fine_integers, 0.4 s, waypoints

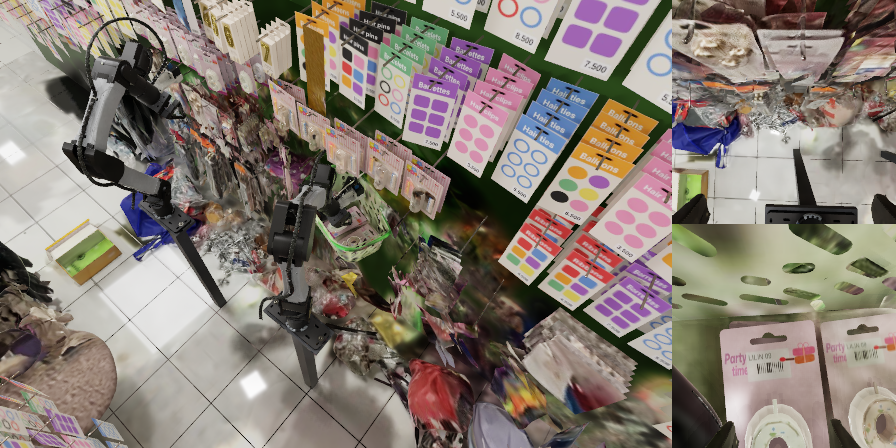R 347 -210 872, 47 -22 -86, -38 -92 3, 53. L 195 362 1111, 47 2 -88, 2 -100 -1, 93. Camera -260 -670 2002, 42 34 -84, 63 -78 0
34749,-21043,87198,28507,-5588,7832,5331,19514,36231,111100,-30328,-319,-7552,9320

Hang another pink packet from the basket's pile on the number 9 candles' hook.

33439,-20189,85687,29259,-4779,6383,5348,19509,36231,111098,-30331,-322,-7549,9320
